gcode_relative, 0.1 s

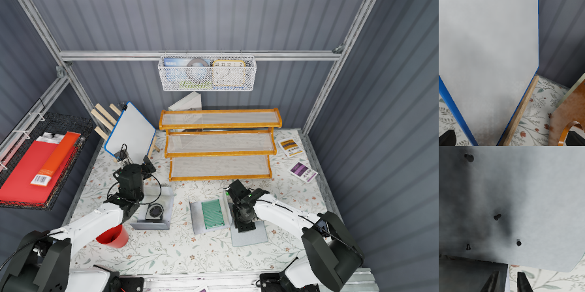R 206 -141 45, 6 14 -99, -98 -17 -8, 16. L 407 269 191, 92 29 -28, 35 -91 21, 92. Camera -79 -46 880, 63 -3 -77, -3 -100 1

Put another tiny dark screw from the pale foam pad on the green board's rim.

T1 G91 G1 X0.5 Y-0.4 Z0.5 A0.0 B0.0 C0.0 S17.6
